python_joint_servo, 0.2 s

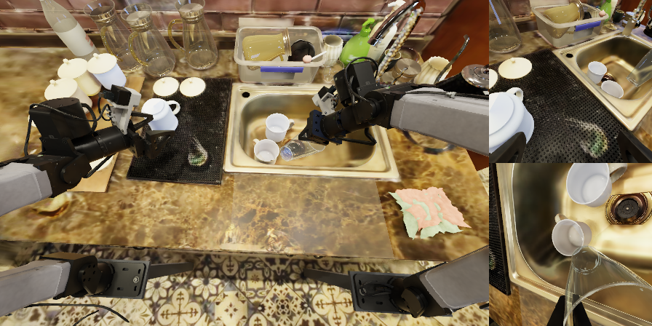R joints 20 106 72 -32 -21 26, 378 -146 242, 23 47 -85, 3 -88 -48, 8. L joints -3 77 32 15 35 10, 356 242 309, 68 -60 -42, -61 -78 12, 91. Camera 56 0 734, 43 3 -90, 4 -100 -2
right.servo_j([0.346, 1.851, 1.259, -0.554, -0.362, 0.447])
right.gripper.move(0.008)
left.servo_j([-0.049, 1.344, 0.564, 0.266, 0.607, 0.180])
left.gripper.move(0.091)

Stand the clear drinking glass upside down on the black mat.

right.servo_j([0.391, 1.744, 1.250, -0.427, -0.512, 0.563])
right.gripper.move(0.000)
left.servo_j([-0.022, 1.293, 0.564, 0.263, 0.759, 0.153])
left.gripper.move(0.092)
